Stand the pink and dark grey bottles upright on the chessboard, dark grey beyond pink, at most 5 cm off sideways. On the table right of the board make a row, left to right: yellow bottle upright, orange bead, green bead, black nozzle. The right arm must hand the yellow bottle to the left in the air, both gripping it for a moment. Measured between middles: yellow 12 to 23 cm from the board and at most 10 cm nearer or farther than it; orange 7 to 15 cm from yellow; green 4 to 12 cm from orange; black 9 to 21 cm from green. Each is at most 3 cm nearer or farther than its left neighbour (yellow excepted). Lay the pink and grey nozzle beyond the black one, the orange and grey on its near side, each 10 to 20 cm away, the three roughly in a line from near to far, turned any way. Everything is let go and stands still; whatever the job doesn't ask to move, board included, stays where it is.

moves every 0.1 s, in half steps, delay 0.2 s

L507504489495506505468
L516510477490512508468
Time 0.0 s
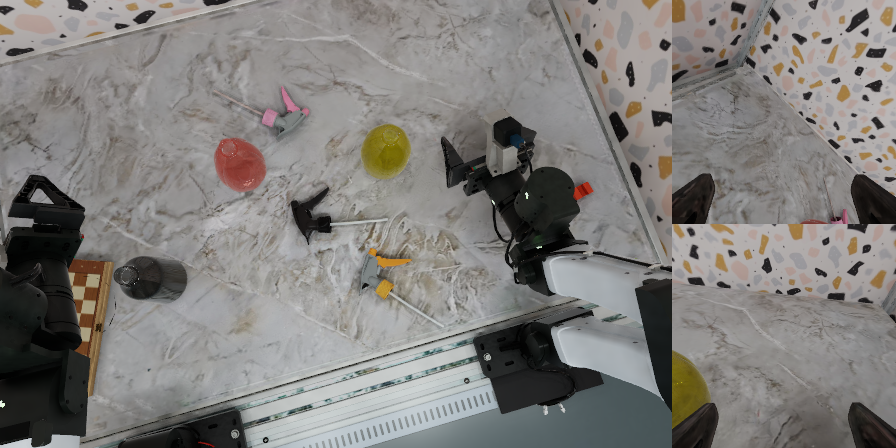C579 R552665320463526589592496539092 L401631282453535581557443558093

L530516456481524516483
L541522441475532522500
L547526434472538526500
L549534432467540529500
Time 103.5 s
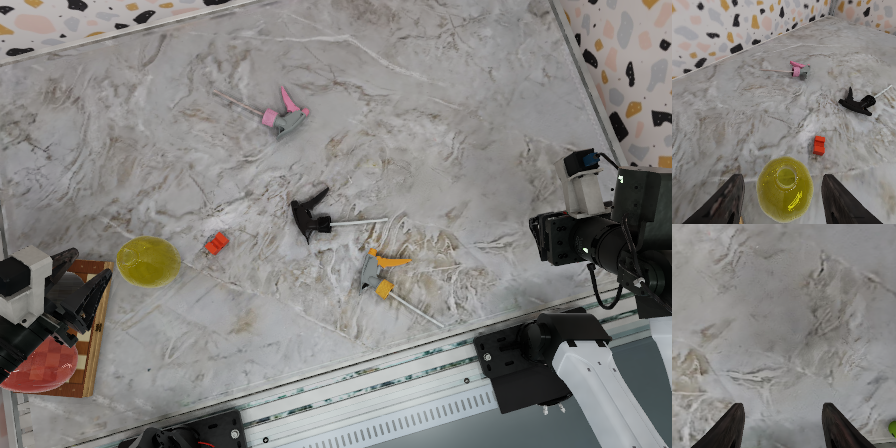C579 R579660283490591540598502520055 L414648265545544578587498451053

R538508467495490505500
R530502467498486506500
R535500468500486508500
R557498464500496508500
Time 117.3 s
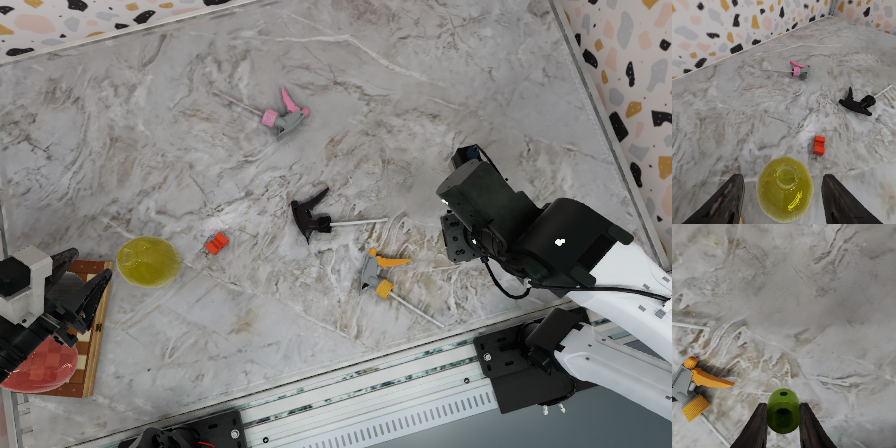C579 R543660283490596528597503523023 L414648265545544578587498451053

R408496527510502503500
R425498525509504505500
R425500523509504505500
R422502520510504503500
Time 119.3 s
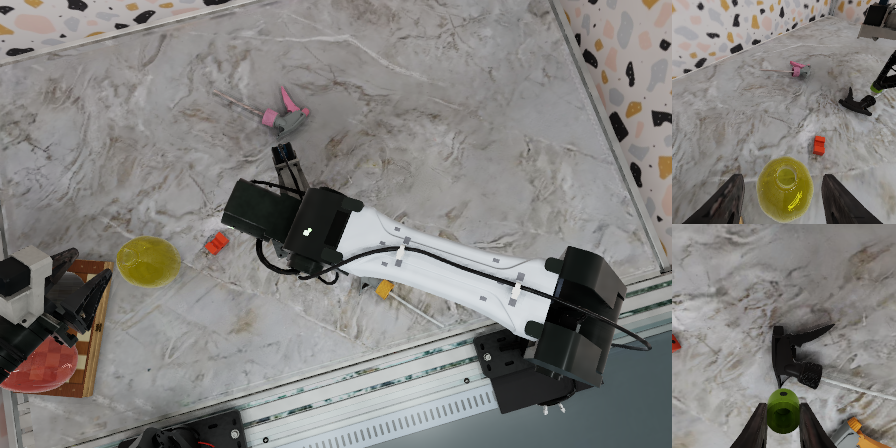C579 R482665285484594529594506532023 L414648265545544578587498451053

R420538497507500498500
R425550492507500498500
R444556493505500495500
R463546498505502495500
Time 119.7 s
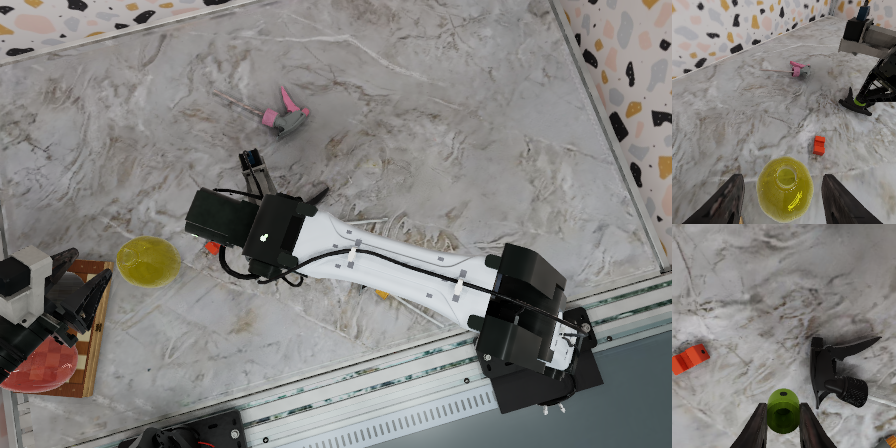C579 R471669284483594529594506534023 L414648265545544578587498451053

R478546504505502495500
R486544507507504496500
R488546505507502498500
R486546507507502498500
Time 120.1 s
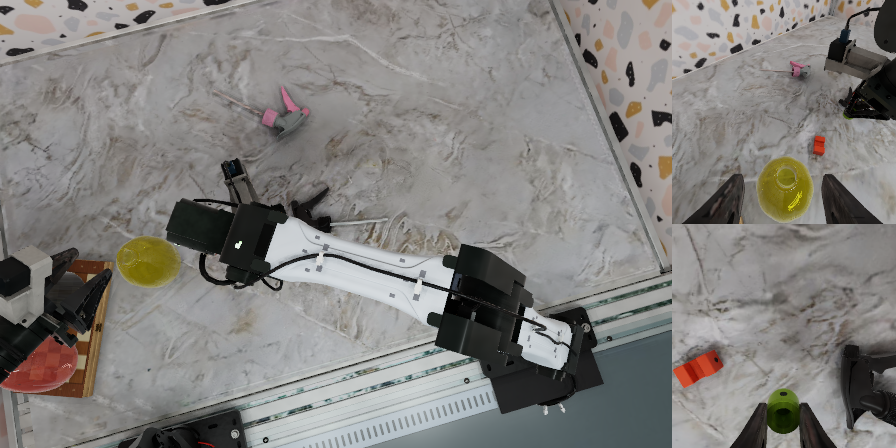C579 R465675283484595528594505535023 L414648265545544578587498451053

R486538505506502500500
R491542504507502498500
R493542504507502498500
R495546505507502498500
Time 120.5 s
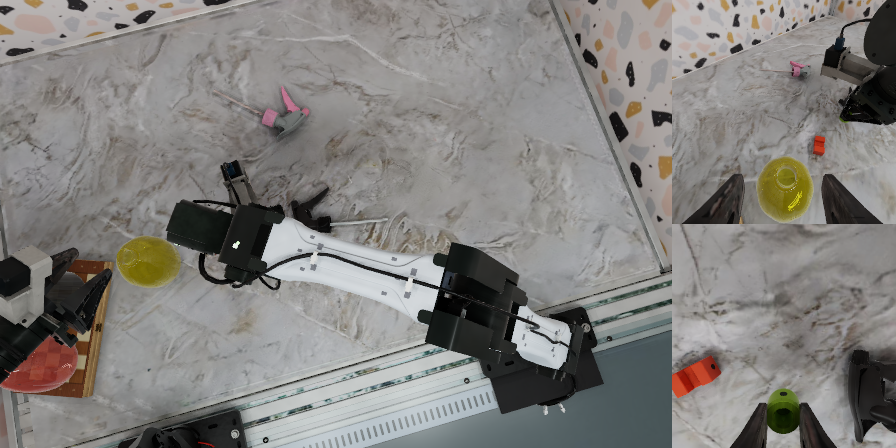C579 R464677283484595528594505535023 L414648265545544578587498451053

R499552504505502495500
R501554502506502493500
R501550502506502493500
R501542502506502493500
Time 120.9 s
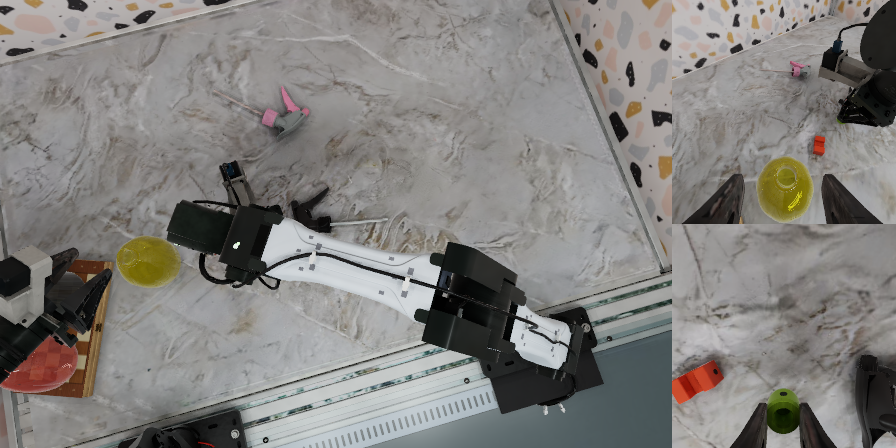C579 R463679284483594528594506535023 L414648265545544578587498451053

R503536503505502495500
R503534503505502495500
R503534503505502495500
R503532503505502495500
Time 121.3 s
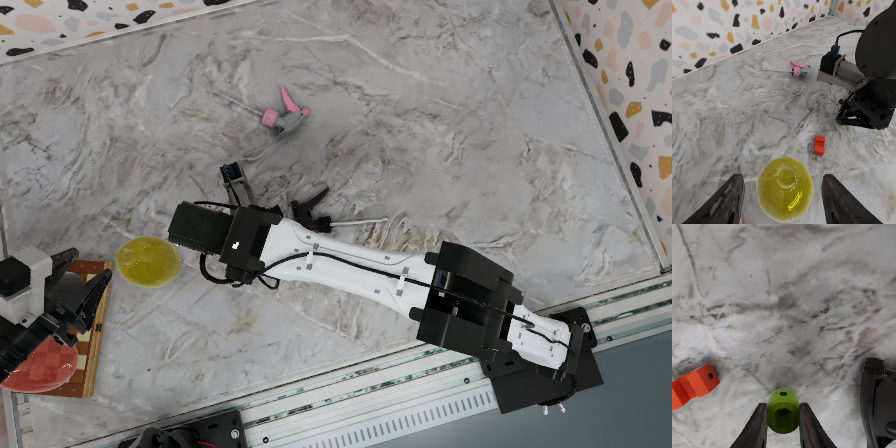C579 R463680284483594528594506535023 L414648265545544578587498451053

R503532503505502495500
R503532503505502495500
R503532503505502495500
R503532503505502495500
R504528501505502495500
R502524501505502495500
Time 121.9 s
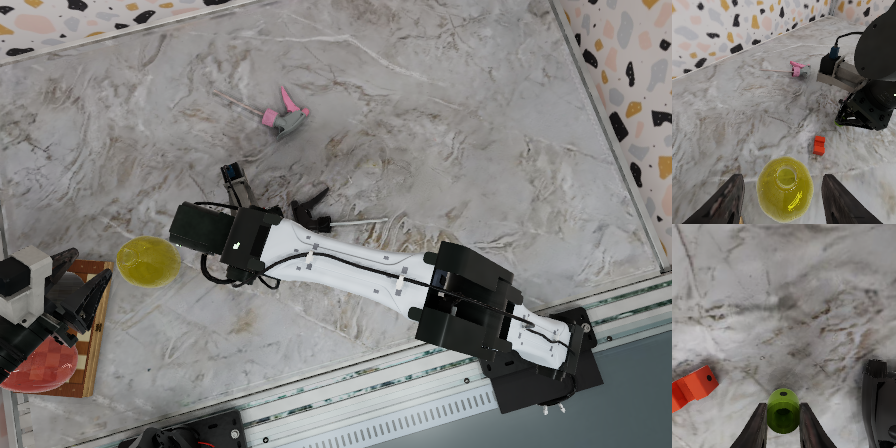C579 R463681284483594529594506535023 L414648265545544578587498451053

R502522501505502495500
R502522501505502495500
R502522501
R502520501
